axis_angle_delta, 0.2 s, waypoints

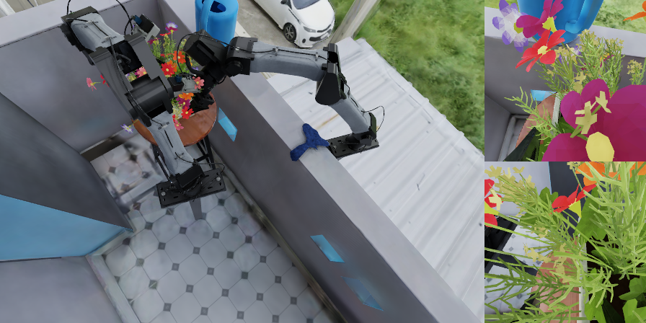R 213 282 131, -20 72 -66, 95 30 4, 52. L 365 308 163, 22 -81 -55, -92 -36 16, 53. Camera -194 317 777, 28 -23 -93, -31 -94 14

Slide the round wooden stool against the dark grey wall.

right position: 0.7 0.3 3.6; rotation: 0.91 -0.41 -0.05 4.6; gripper: 5.4
left position: 0.2 1.0 1.0; rotation: 0.84 -0.29 0.46 3.3; gripper: 5.4
